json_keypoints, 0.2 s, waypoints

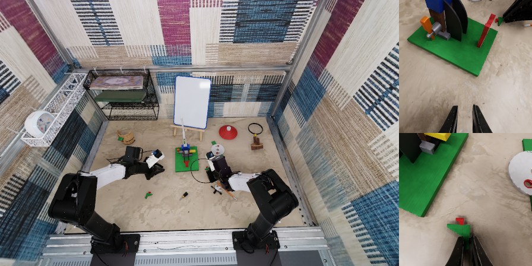R 337 -130 15, 59 30 -74, 45 -89 -1, 7. L 331 136 57, 29 -69 -66, -87 -48 12, 19. Camera -107 -65 902, 62 -1 -78, -2 -100 -1
{"right": {"points": [265.3, -166.2, 104.5, 330.5, -117.6, 15.2, 342.6, -141.8, 15.0]}, "left": {"points": [296.5, 219.1, 136.5, 313.8, 126.9, 59.2, 347.8, 145.4, 54.5]}}

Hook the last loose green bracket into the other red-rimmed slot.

{"right": {"points": [264.4, -166.1, 113.8, 328.6, -121.6, 22.2, 337.7, -139.4, 22.1]}, "left": {"points": [254.3, 223.6, 153.0, 291.2, 143.7, 69.1, 319.8, 170.5, 65.4]}}
